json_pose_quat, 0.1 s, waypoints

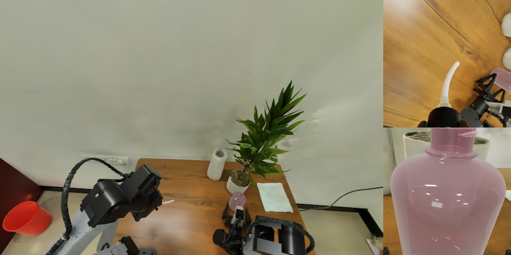R 220 -163 41, 97 -22 -10, -21 -97 7, 88. L 141 192 287, 30 -25 -92, 60 -70 39, 25. Camera -57 74 890, 69 1 -72, 5 -100 3
{"right": {"position": [0.220, -0.163, 0.041], "rotation": [0.099, 0.741, -0.057, 0.662], "gripper": 0.088}, "left": {"position": [0.141, 0.192, 0.287], "rotation": [0.174, 0.917, 0.345, 0.099], "gripper": 0.025}}

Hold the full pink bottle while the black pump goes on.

{"right": {"position": [0.239, -0.162, 0.048], "rotation": [0.080, 0.730, -0.077, 0.674]}, "left": {"rotation": [0.171, 0.918, 0.343, 0.099], "gripper": 0.000}}
